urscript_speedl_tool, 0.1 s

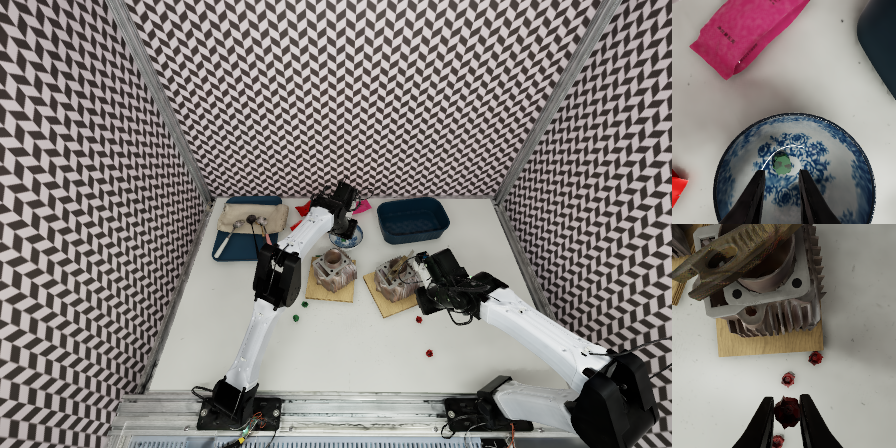R 235 778 371, -14 91 39, 95 1 32, 18. L 21 839 647, 18 90 39, 92 -1 -40, 30. Camera 899, -1 78 63, 100 1 0

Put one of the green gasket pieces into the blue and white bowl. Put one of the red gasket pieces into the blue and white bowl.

speedl(in_tool([0.240, -0.031, -0.058, 0.25, 0.10, -0.41]), a=5) # right
rq_move(251) # right
speedl(in_tool([0.025, -0.007, -0.161, -0.03, -0.01, -0.01]), a=5) # left
rq_move(171) # left
